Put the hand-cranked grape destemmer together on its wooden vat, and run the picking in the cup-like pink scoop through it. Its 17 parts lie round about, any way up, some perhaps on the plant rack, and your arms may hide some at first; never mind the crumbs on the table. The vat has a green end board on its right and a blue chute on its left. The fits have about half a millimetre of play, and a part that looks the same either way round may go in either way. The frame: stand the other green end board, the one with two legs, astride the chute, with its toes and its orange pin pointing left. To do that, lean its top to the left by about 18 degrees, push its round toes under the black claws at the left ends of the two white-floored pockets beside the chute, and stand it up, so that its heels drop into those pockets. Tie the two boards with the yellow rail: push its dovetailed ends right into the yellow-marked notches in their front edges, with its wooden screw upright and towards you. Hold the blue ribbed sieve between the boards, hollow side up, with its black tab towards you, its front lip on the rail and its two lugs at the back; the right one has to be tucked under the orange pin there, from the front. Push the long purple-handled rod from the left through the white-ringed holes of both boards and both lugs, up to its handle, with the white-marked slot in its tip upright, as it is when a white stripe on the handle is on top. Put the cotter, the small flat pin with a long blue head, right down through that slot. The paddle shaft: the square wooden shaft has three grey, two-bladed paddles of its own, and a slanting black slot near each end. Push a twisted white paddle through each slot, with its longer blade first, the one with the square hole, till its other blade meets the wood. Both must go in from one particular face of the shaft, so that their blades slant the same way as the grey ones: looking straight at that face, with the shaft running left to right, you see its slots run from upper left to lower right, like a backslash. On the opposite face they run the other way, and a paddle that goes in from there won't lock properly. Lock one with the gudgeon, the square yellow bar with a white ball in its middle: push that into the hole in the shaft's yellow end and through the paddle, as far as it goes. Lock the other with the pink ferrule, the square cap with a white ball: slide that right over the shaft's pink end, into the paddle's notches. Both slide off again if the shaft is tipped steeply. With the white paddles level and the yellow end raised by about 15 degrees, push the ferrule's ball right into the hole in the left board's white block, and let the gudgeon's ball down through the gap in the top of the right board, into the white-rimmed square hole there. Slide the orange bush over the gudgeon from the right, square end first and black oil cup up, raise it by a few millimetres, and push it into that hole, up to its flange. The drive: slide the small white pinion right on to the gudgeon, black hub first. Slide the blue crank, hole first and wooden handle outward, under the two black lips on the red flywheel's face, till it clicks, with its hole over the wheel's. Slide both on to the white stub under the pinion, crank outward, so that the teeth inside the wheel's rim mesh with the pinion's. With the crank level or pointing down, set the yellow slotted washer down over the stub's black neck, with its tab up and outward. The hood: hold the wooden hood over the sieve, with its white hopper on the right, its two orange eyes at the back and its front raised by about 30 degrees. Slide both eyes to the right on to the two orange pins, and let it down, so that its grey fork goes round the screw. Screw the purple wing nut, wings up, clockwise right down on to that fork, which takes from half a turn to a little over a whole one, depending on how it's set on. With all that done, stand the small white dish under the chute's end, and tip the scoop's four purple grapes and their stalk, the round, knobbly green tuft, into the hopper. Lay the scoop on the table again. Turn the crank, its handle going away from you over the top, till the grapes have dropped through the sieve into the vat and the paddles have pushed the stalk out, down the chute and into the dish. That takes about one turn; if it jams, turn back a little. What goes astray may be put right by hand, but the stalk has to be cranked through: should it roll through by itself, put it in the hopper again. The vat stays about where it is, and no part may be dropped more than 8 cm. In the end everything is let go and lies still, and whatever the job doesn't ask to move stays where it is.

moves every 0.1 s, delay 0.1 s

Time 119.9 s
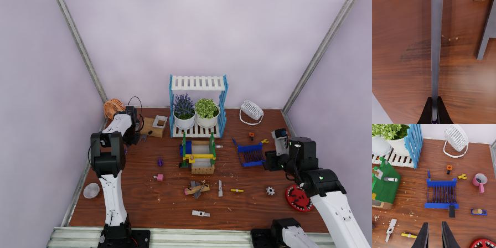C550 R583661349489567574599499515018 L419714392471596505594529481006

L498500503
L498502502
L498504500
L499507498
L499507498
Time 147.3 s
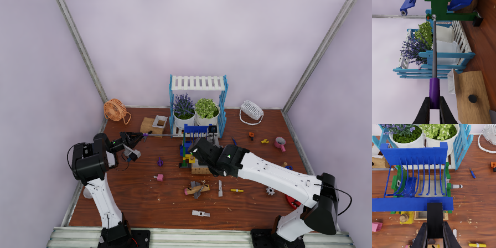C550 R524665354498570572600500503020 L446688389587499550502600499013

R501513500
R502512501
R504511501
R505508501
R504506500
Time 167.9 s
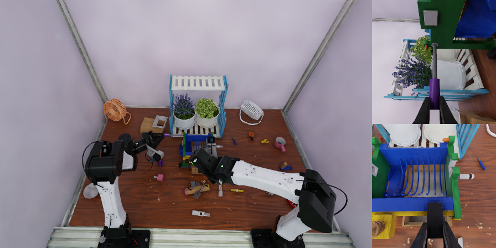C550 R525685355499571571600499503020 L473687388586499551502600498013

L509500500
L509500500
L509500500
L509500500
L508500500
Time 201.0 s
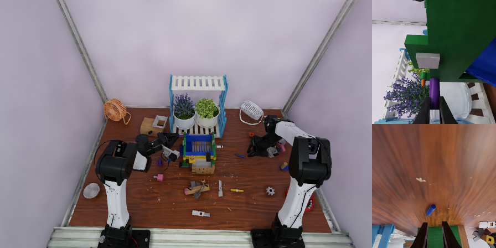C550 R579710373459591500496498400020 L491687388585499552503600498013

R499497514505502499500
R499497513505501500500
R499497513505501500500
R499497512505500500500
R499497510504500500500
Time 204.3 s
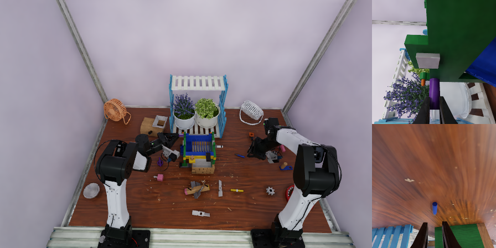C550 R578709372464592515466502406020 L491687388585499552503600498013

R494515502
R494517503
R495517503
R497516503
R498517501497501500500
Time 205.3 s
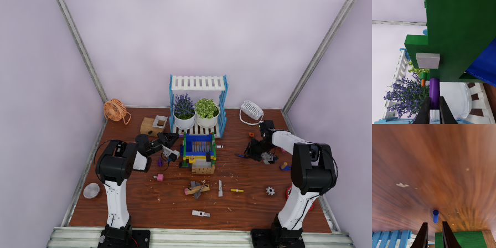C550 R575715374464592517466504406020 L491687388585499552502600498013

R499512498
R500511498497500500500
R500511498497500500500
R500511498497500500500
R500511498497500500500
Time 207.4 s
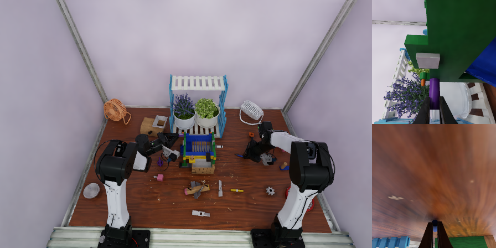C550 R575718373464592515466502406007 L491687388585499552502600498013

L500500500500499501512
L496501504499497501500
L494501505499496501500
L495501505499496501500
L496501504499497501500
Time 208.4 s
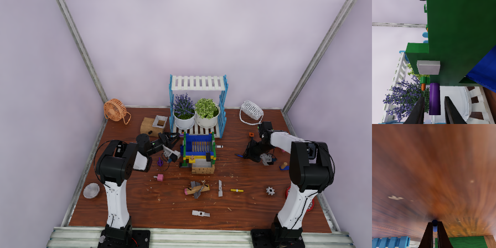C550 R575718373464592515466502406007 L492687387586500551502600497026

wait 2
R500493500 L493500497
R500487499 L486500494501499500500
R497474500502497497494 L473494482
R494460502505493493494 L465487471
R486447508512485485494 L466473454502502499500
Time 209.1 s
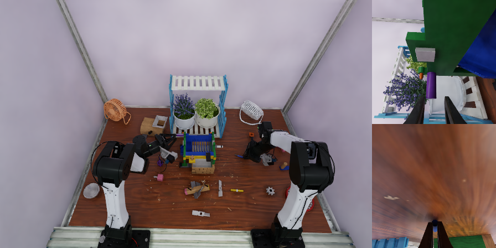C550 R574717372465593513467500406007 L486688385584502555501600495026

R481439512518477479494 L472463443503504499500
R479439512521473474494 L483468444498506497500
R482442511521472471494 L490479452491506496500
R486445510522472469494 L497497472477506491500
R487444512523472468494 L501509486465506488500
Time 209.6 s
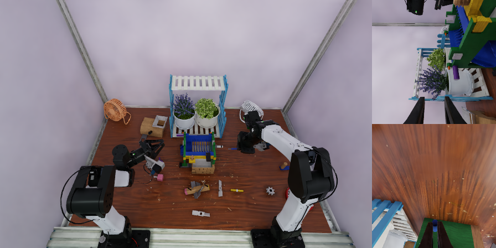C550 R564700376483596523500524403007 L475673367583497555503600499026

R488445513523472468494 L506514501456505484500
R487445515525472468494 L508513509451505482500
R488449516525472469494 L510507514450503481500
R487451517526472469494 L511506514448503480500
R485454521528472470494 L512508511446502480500
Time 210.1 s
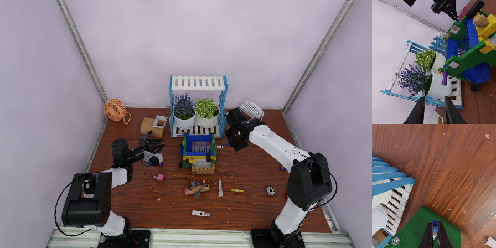C550 R555688377505591542548535419007 L476672369585506552521587456026

R480455523529471471494 L512509509445501481500
R475459523530469473494 L512509507444500482500
R473463522529469473494 L512509506444500482500
R476466522529470472494 L512508505444499482500
R477464523530471473494 L512508503444498483500
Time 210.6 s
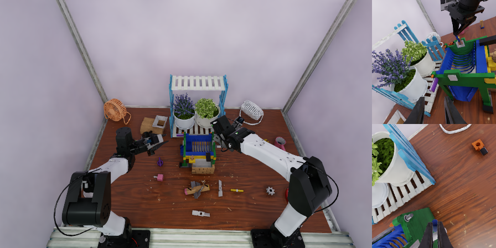C550 R546683382511574566586525456007 L479670374586516547537543418026

R476461523530472474494 L513507501444497484500
R475457523531473476494 L513504500444497484500
R479455521527478483494 L512503498445496485500
R483456517524484488494 L511502497444495486500
R488458514519490495494 L512501494444494487500
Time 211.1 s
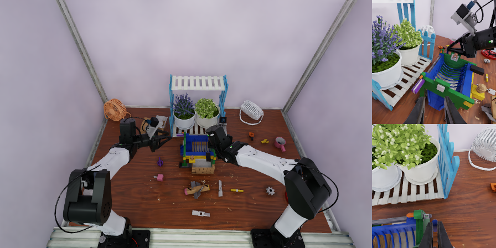C550 R539682386505556583600499494007 L482668377588526540545483412026

R488460511516494501494 L512500493444494488500
R489462509513496505494 L512499491444493488500
R490466507511497507494 L511499491444492489500
R494470505509498506494 L511498488444491490500
R495471504509499506494 L511495487445491491500
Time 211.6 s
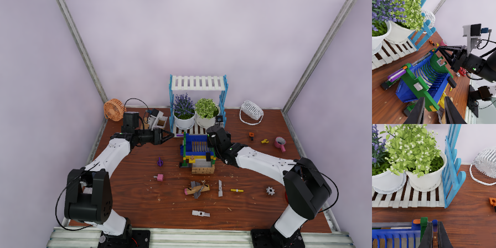C550 R537679388503549587600493501007 L485664376588535530547431444026

R495473504508499506494 L510494486445490492500
R496480503506499505494 L510493485445490493500
R497490502503500503494 L509493483444489494500
R498499501 L509493481444489495500
R499502500 L508492479444488496500
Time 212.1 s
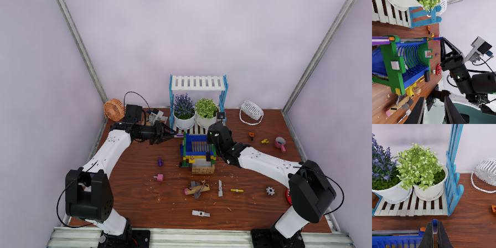C550 R536671390500542591600498501007 L487659372589542520544410493026

R499502500 L508491478444488497500
R500502500 L507490476444487498500
R500502500 L507489475444487499500
R500502500 L508492479446488500500
R500502500 L510494485449488501500
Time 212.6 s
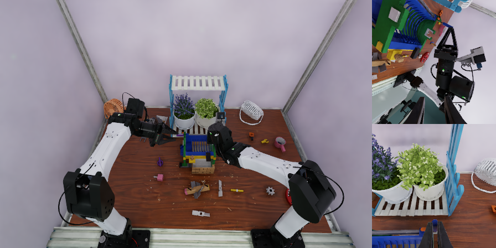C550 R536671390499542591600499501007 L490652363588547507536425555026

L517505502457490501500
R500502500 L523514517465492501500
R500503500 L532526534475495501500
R500503500 L537534546484496501500
R500503500 L532530542491497500500
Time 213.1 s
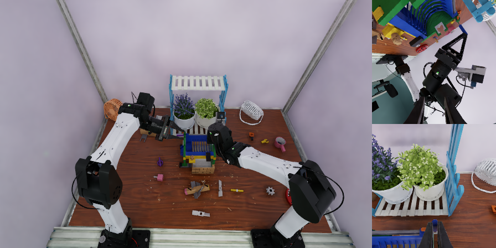C550 R536671390499542591600499501007 L497655366587549495530454583026

R500502500 L526523535495498499500
R500502501 L515511522497498498500
R500502501 L509504514
R500502501 L506503507
L505504505
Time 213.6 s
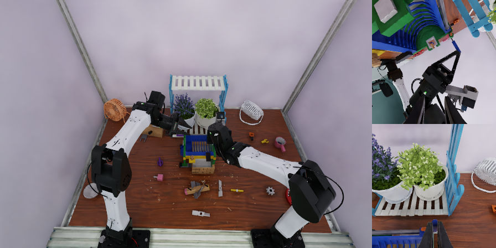C550 R536671390500543590600499501007 L504662375587549495528458586026

L505504504
L505504504
L505504503
L504504502
L502502500
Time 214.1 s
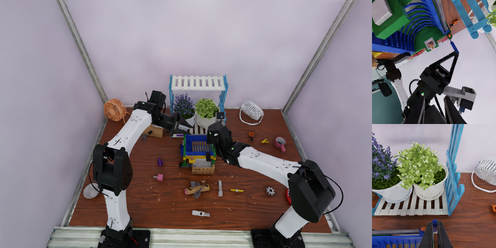C550 R536672390500543590600498501007 L504663376587549495528459587026

hold
L500497499
L501497499
L500498499
hold
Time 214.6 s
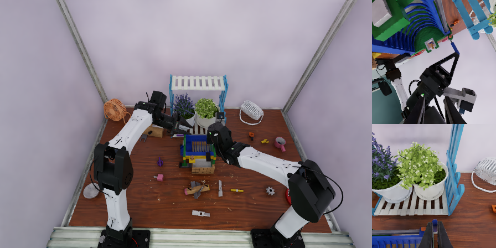C550 R536672390500543590600498501007 L505663376587548495528459587026

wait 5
R500501500
R500501499
R500502499501500500494
R500502499
R500503499502500500494
R501505498
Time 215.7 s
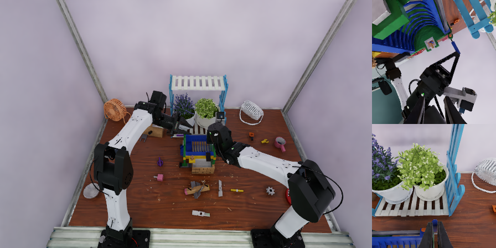C550 R535671390499542591600499501007 L505663376588548494528459587026

R502507498
R502508497501500499494
R502508497
R502508497
R502506497
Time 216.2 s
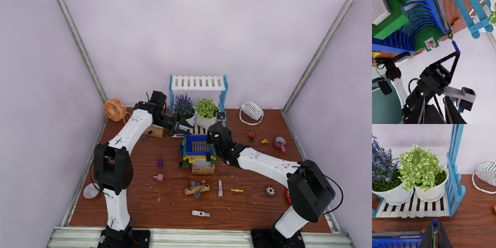C550 R535672390499541591600500501007 L505663376588548494528459587026

R502506497
R502506497
R502506497
R501505498
R501502498
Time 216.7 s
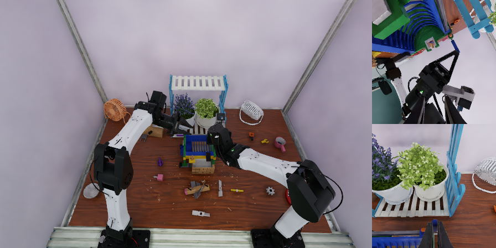C550 R536673390499541591600500501007 L505663376588548494528459587026

hold
hold
hold
hold
hold
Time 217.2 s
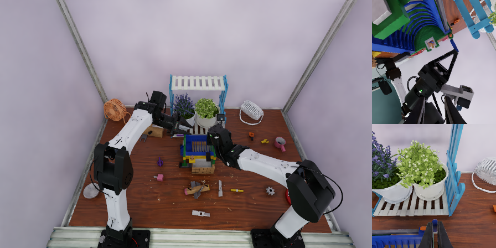C550 R536673389499541591600499501007 L505663376588548494528459587026

hold
R502500501
R503501502
R503502502
R503502502
R502503502
R501504502
R500505502
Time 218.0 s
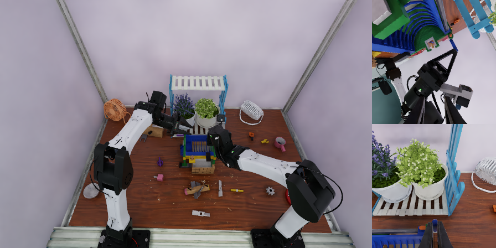C550 R536674389499540592600498501007 L505663376588548494528459587026

R501506502
R501508502
R501509502
R500511502
R501511502
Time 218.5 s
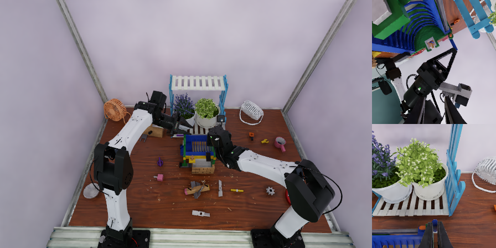C550 R536675389499540592600499501007 L505663376588548494528459587026

R501511502
R501510502
R501508502
R501507502
R501505502
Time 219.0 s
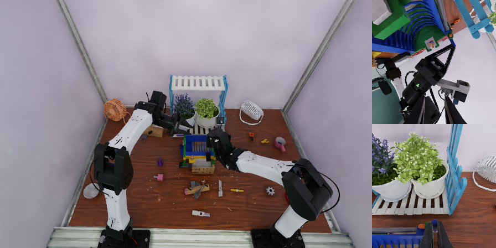C550 R536677389499540592600499501007 L505663376588548494528459587026

R501505501
R500505502
R500505502
R501504501
R501503501
R501503501
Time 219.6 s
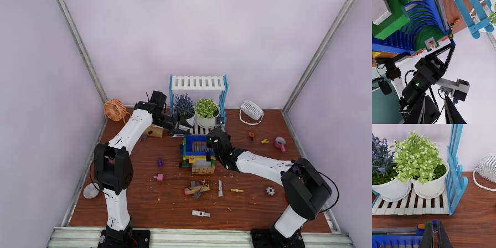C550 R536678389499540592600499501007 L505663376588548494528459587026

R501503501
R500500500500500500494
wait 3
R500500500500500500514
R500500500500500500509
R500500500500500500506
hold
R499498499
R499498499
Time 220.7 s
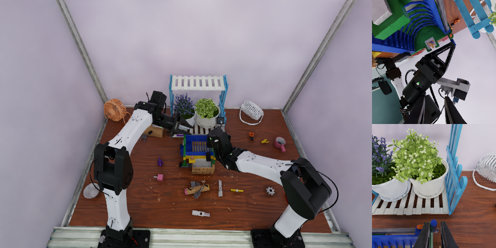C550 R536678390500540592600499501016 L505663376588548494528459587026

R499498499
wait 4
R498496494 L501501496504502502500
R497494487 L502501492508504505500
R499488471497498503500 L503503481517510510500
R502480457494497506500 L504502471526514515500
R510474446484495513500 L503501463533518519500
R514477441474492519500 L502500461538520521500
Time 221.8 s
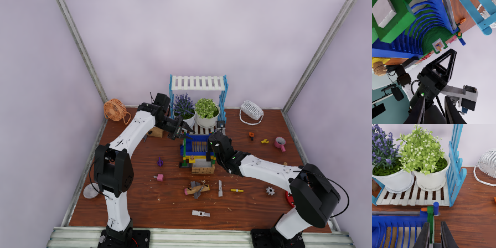C550 R536676381495543590600501505016 L507665370582556492541451577026

R515491436466489522500 L500502464541521522500
R513501433461487523500 L499507467541520523500
R510518432459486522500 L498514470542520524500
R506529431460485522500 L498517474543520524500
R503546433462485522500 L499522478544519523500
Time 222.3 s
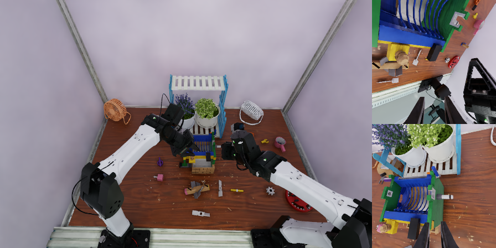C550 R542670360469566568594531512016 L510667351563578498573441534026

R503561434464486521500 L500525482545519521500
R501568438466486520495 L501531485546518520500
R498564442469486522495 L503533488547518519500
R497554450474487523500 L506533491548518518500
R496545456479487523500 L508531493548518516500
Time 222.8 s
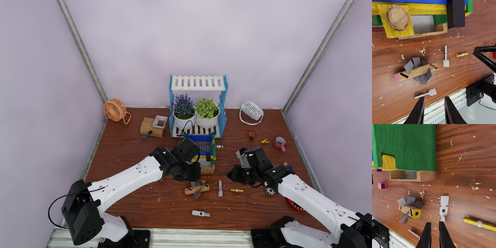C550 R548698337448580529584554501011 L510683332542589518590461481026

R503518474491489514500 L510527495547516514500
R511494488502491505500 L511524496546515512500
R522462508516495493500 L512511503539510507500
R533444516523498484500 L511501509532506503500
R541434524527500476500 L511492516523500499500
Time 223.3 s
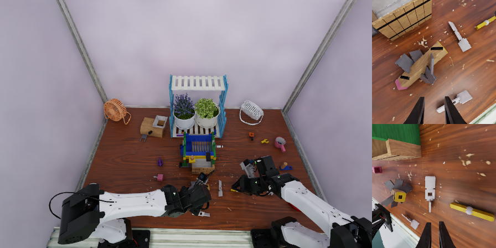C550 R553703331440577522579561503011 L512700319532584544582498443026

R549438523526503471500 L508490517516497498500
R553446519523505468500 L506490515511496497500
R556449518522506466500 L505492512508497497500
R554447519523507467500 L504493510506497498500
R553445520524507468500 L503495508505497499500
